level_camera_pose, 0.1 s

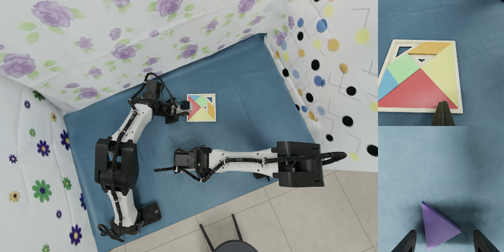R 49 789 0, 1 100 1, -33 0 94, 66. L -12 768 202, 82 58 0, 1 -2 -100, 0. Camera 807, 0 98 19, 100 0 0
R512697250501600501467500594066 L497692301582558500501498400000

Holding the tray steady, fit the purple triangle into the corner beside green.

R512698250502600500466501594066 L497694300582558500502498400000
